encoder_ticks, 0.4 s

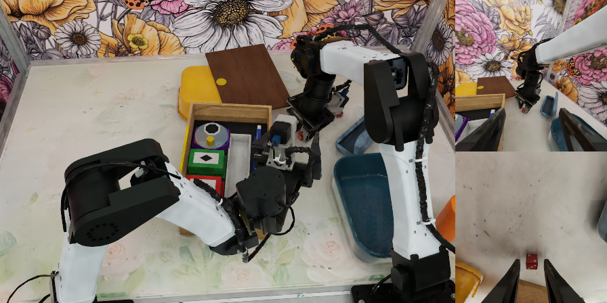R joints 14 132 105 -63 -6 75, 423 -182 20, -4 10 -99, -88 -48 -1, 37. L joints -73 112 51 69 -49 -4, 259 -112 211, 91 -40 8, -41 -90 17, 77. Camera -240 47 813, 61 -4 -79, -6 -100 0
2204,3550,3238,1332,1976,2901,37,1213,3327,2631,2829,1488,2002,77

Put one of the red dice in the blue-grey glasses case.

2207,3562,3236,1338,1976,2905,36,1213,3327,2631,2829,1488,2002,78
